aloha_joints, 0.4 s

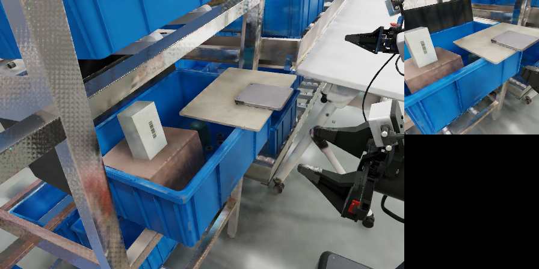R joints 6 24 2 14 5 20, 267 -231 295, 99 2 -12, 2 95 31, 77. L joints 1 0 0 -1 1 0, 242 249 301, 100 0 0, 0 100 -1, 87. Camera 210 635 610, 38 -68 -62, -87 -49 0
[0.017, -0.001, -0.001, -0.018, 0.015, -0.002, 1.00, 0.106, 0.415, 0.039, 0.242, 0.083, 0.343, 0.89]

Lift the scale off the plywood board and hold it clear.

[0.017, -0.001, -0.001, -0.018, 0.015, -0.002, 1.00, 0.199, 0.729, 0.074, 0.496, 0.142, 0.702, 0.78]
